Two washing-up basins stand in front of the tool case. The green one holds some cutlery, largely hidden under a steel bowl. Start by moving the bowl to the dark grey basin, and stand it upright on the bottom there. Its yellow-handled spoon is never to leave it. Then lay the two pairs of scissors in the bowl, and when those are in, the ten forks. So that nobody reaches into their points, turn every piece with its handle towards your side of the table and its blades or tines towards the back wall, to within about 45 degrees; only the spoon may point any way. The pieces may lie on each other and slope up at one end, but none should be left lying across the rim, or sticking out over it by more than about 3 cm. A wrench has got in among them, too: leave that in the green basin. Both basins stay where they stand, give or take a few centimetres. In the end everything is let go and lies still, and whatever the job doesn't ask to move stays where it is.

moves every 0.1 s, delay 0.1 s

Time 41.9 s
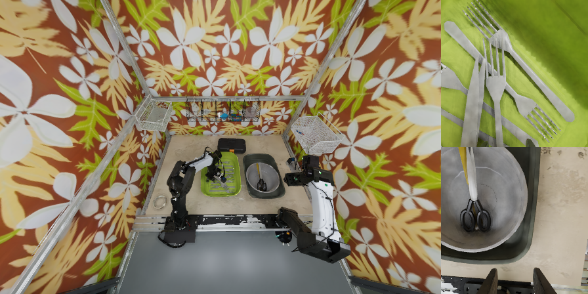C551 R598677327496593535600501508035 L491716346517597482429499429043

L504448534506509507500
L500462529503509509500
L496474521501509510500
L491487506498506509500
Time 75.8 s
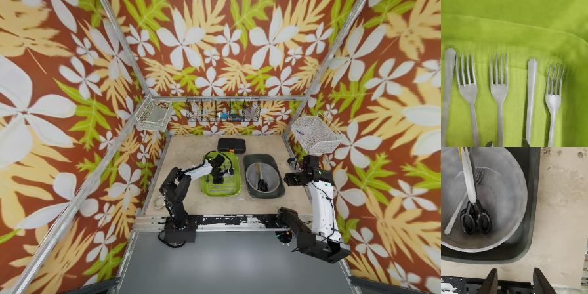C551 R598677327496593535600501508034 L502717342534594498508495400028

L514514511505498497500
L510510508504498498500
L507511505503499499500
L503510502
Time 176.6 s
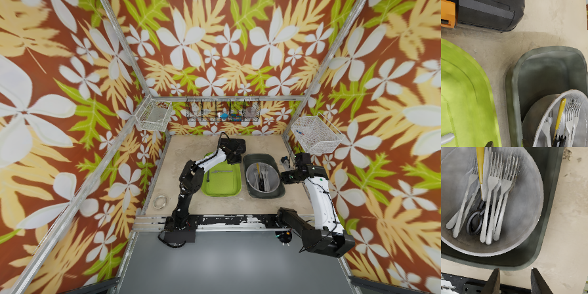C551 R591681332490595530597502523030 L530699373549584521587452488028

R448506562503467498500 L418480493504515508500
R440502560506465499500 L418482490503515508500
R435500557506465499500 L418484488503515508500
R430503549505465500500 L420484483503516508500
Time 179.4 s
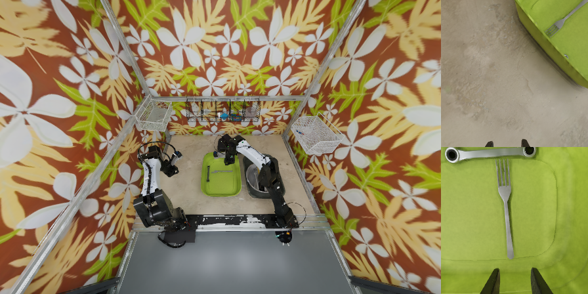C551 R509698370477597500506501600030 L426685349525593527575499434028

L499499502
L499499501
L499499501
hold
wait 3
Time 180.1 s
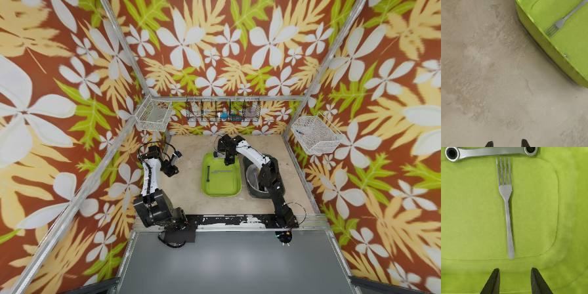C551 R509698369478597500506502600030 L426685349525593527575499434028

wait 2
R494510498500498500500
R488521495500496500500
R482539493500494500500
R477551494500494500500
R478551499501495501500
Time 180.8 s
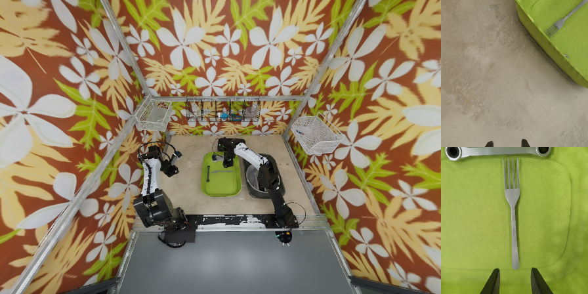C551 R506705366479598497502503600030 L426685349525593527575499434028

R481547504502497502500
R487533507502499502500
R490521508503500502500
R492514507503500502500
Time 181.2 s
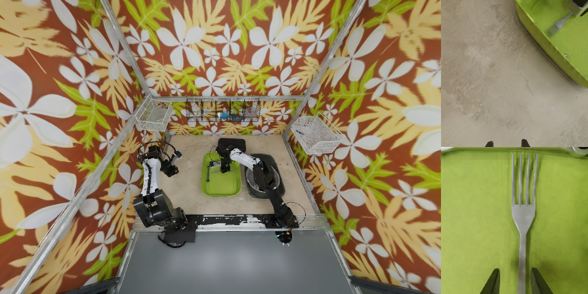C551 R502720365479598496498504600030 L426685349525593528575499434028

R495514504
R498515501
R500514501
R501511501
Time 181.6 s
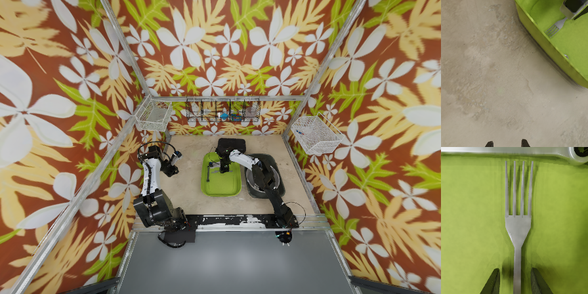C551 R500722366478597498498502600030 L426685349525593528575500434028

R500507502
R500507502
R500506502
R500506502
R500506502
R500506502
R500506502
R500506502
R500506502
R500506502500501500469
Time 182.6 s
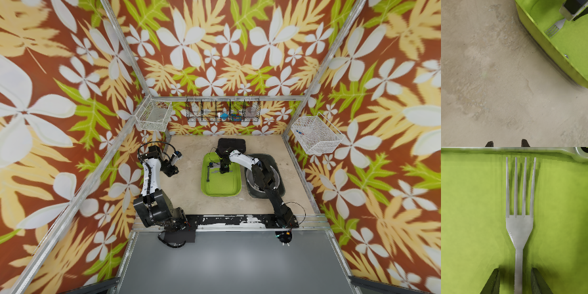C551 R500723366478597498498502600030 L426685349525593528575500434028

R500506502500501500469
R502503498498501499483
R503503498498501499483
R503503498498500499482
R503503498
R503503498
R503503498
R503503498
R503503498
R502503497
R502503497
R503503498
R502496498
R502489499
R504471499
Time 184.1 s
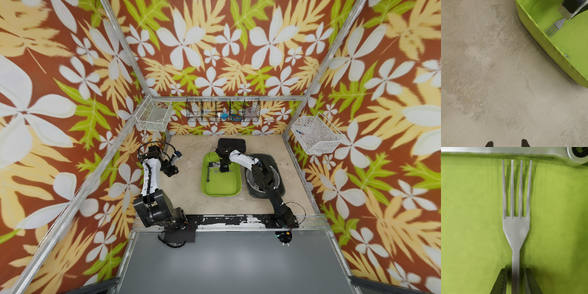C551 R500723367477597499498500600018 L426685349525593528575500434028

R507452499
R513430499499502500490
R519415498500503500490
R536419496499511499490
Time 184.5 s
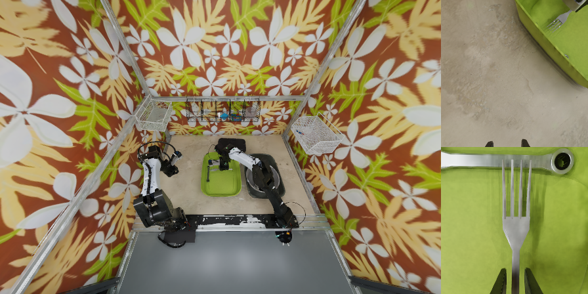C551 R499714368478597498498501600018 L426685349525593528575500434028

R553426494499519498490
R573439492499531498490
R584447492500539498490
R587456492502545498490
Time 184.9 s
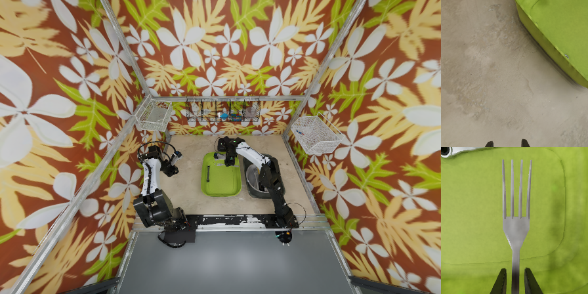C551 R514701367481598499517505598018 L426685349525593528575500434028

R582462495505547499490
R579469491505549499490
R578472487505550499490
R576475483505551499490
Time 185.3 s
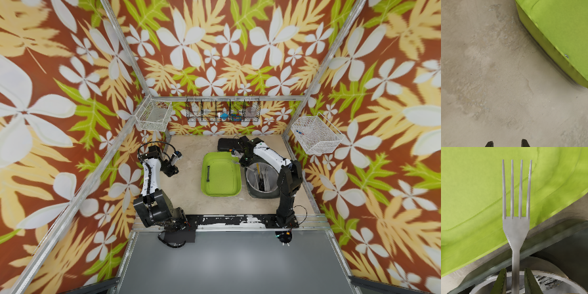C551 R541696363488599503560505580018 L426685349525593528575500434028

R575477478505551499490
R571481473505551499490
R569485469504550498490
R558494471504544498490
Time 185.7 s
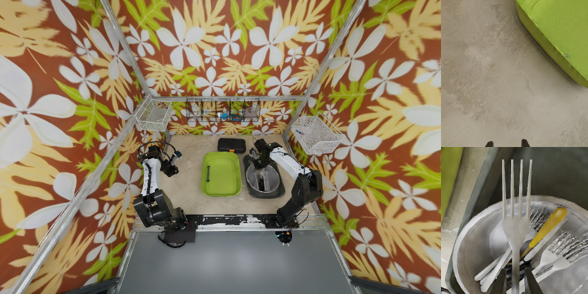C551 R565695354494600507591503540018 L426685349525593528575500434028

R549502474504538499490
R532511483505526499490
R520515491506517499490
R509509500507510499490
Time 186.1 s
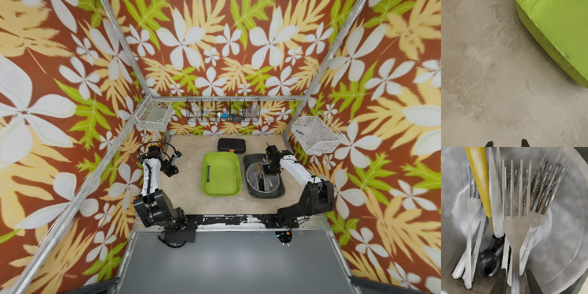C551 R579701345499600505600501506018 L426685349525593528575500434028

R505502505508506500490
R504493507509504500490
R504491504507503499490
R505489500505503499514
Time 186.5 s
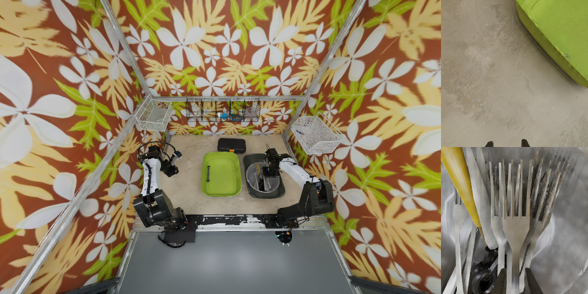C551 R580706346499600508600501501018 L426685349525593528575500434028

R505488499504502499510
R505488498504502499508
R505488498504502499500
R505489498504502499500
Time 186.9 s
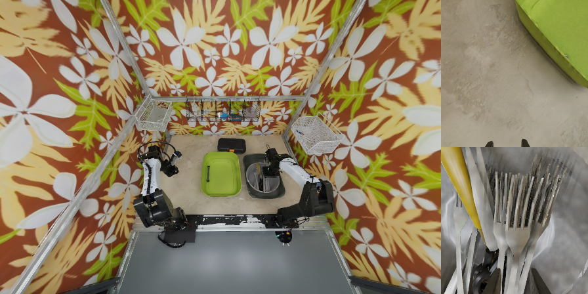C551 R580705346499600509600501501028 L426685349525593528575500434028

R504492498
R503497497
R502501497
R501501498
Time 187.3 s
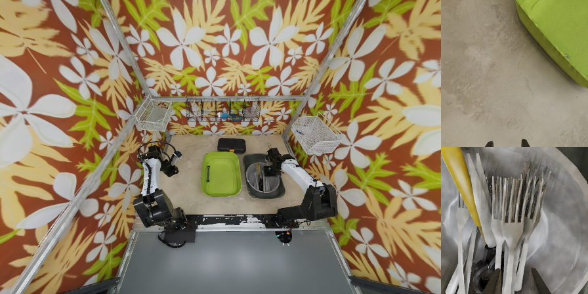C551 R581703346499599513600501499028 L426685349525593528575500434028

hold
hold
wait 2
R499491500
R499482499
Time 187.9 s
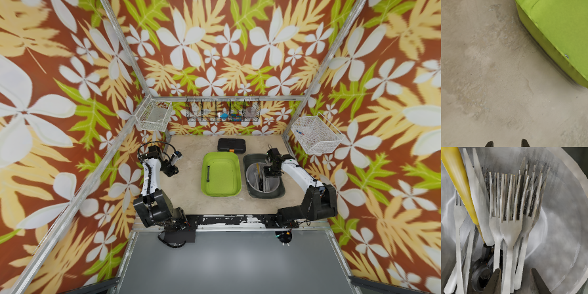C551 R581703345500599512600500499028 L426685349525593528575500434028

R497465491505498500500
R494449487510497500500
R491440474516495500500
R488439465518493501500
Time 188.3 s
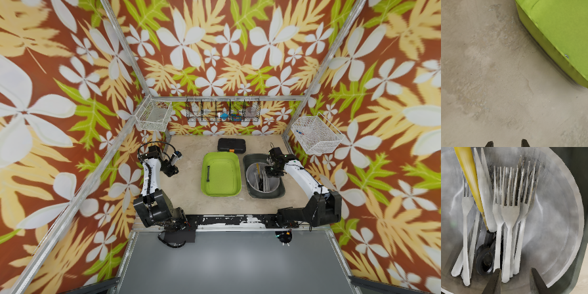C551 R581694342500599517600500500028 L426685349525593528575500434028

R490452465516494501500
R493463470512496500500
R496479484506498499500
R498488495503500499500
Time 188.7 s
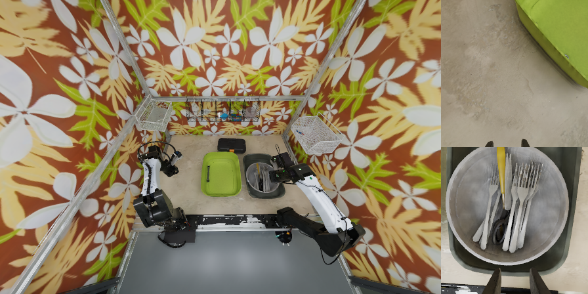C551 R578679331497594533600501508028 L426685349525593528575500434028

R499493502
R498493504
R497493505
R497493505503499501500
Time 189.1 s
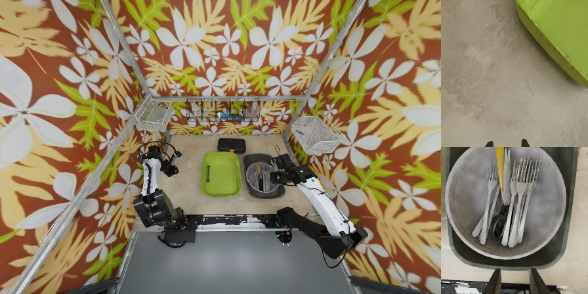C551 R578679329498594533600499507028 L426685349525593528575500434028

R497493505
R497495504
R498497503
R499499502
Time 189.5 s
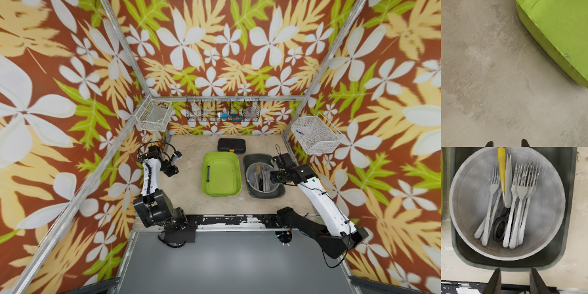C551 R578677330498594535600500507028 L426685349525593528575500434028

R499500502
R499500502
R499499502
hold
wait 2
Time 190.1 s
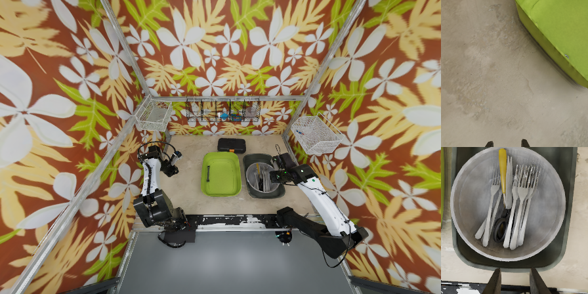C551 R577677330498594535600500507028 L426685349525593528575500434028

hold
hold
hold
hold
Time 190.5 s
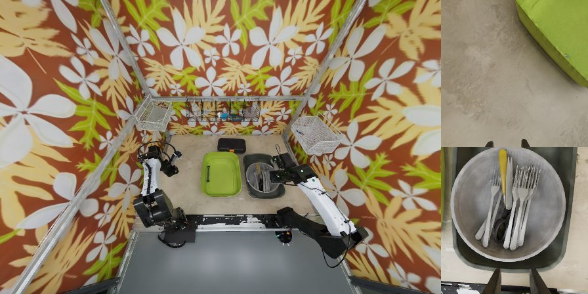C551 R577677330498593536600500507028 L426685349525593528575500434028

hold
hold
hold
hold
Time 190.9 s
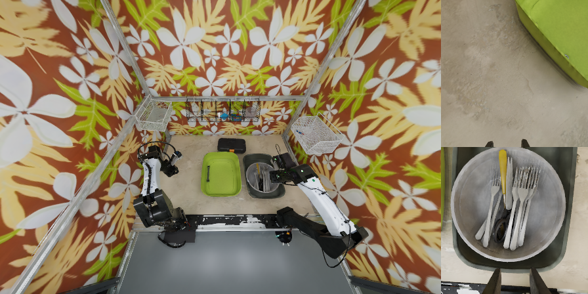C551 R577677330498593536600500507028 L426685349525593528575500434028

hold
hold
hold
hold
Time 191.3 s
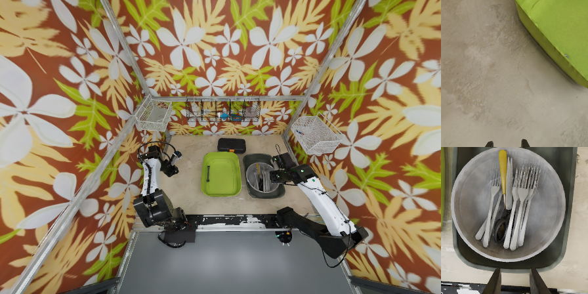C551 R577677330498593536600500507028 L426685349525593528575500434028

done
